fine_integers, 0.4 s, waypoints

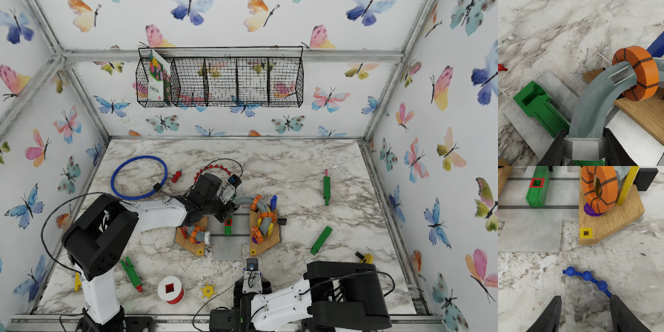R 129 -70 37, 78 -1 -63, 0 -100 1, 51. L 372 -1 64, 49 -52 -71, -74 -68 -1, 36. Camera -122 -60 883, 63 0 -78, 0 -100 0
12920,-7035,3680,28300,20,13463,5058,37245,-128,6379,24278,-10774,10157,3618

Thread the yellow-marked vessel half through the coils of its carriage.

12922,-7059,3659,28296,22,13461,5140,37438,-524,6089,23911,-10960,10003,3340
